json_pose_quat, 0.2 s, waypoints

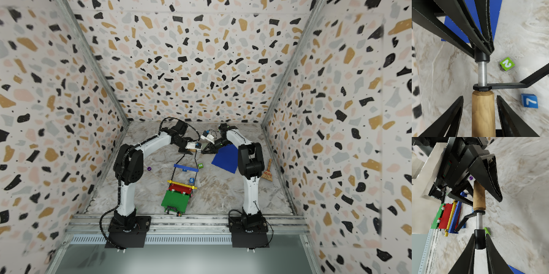R 378 -68 119, -17 82 -55, 86 -14 -48, 18. L 400 5 105, 14 -53 -84, -93 22 -30, 55. Camera -133 -52 872, 64 -3 -76, 0 -100 4
{"right": {"position": [0.378, -0.068, 0.119], "rotation": [0.443, -0.735, -0.484, -0.174], "gripper": 0.018}, "left": {"position": [0.400, 0.005, 0.105], "rotation": [0.103, 0.566, -0.773, 0.267], "gripper": 0.055}}

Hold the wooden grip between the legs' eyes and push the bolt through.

{"right": {"position": [0.379, -0.079, 0.109], "rotation": [0.424, -0.752, -0.478, -0.161], "gripper": 0.000}, "left": {"position": [0.397, 0.006, 0.111], "rotation": [0.106, 0.565, -0.773, 0.270], "gripper": 0.056}}
